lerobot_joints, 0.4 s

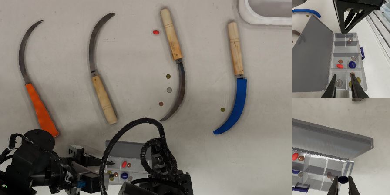R joints 67 93 52 -42 13 55, 144 -60 40, 23 1 -97, 19 -98 3, 15. L joints -30 92 15 26 52 46, 156 63 33, -6 -88 -47, -100 8 -3, 24. Camera 277 0 676, 7 -3 -100, 0 -100 4
{"right_j1.pos": 67.0, "right_j2.pos": 92.7, "right_j3.pos": 51.7, "right_j4.pos": -42.5, "right_j5.pos": 12.7, "right_j6.pos": 55.3, "right_grip.pos": 16, "left_j1.pos": -29.7, "left_j2.pos": 91.8, "left_j3.pos": 15.2, "left_j4.pos": 26.5, "left_j5.pos": 52.3, "left_j6.pos": 45.9, "left_grip.pos": 25}

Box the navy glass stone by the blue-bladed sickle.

{"right_j1.pos": 67.5, "right_j2.pos": 93.0, "right_j3.pos": 52.2, "right_j4.pos": -40.0, "right_j5.pos": 15.1, "right_j6.pos": 56.0, "right_grip.pos": 10, "left_j1.pos": -29.9, "left_j2.pos": 91.4, "left_j3.pos": 15.1, "left_j4.pos": 25.7, "left_j5.pos": 51.6, "left_j6.pos": 45.6, "left_grip.pos": 25}
